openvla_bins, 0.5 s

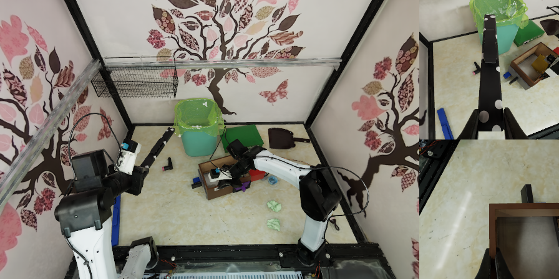R 47 207 834, -61 66 44, -31 -71 64, 7. L -220 100 605, 22 -16 96, 96 23 -18, 28. Camera 889, -1 -64 -76

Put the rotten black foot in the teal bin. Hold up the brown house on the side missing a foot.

128 128 128 128 128 128 0 130 103 145 110 160 64 0
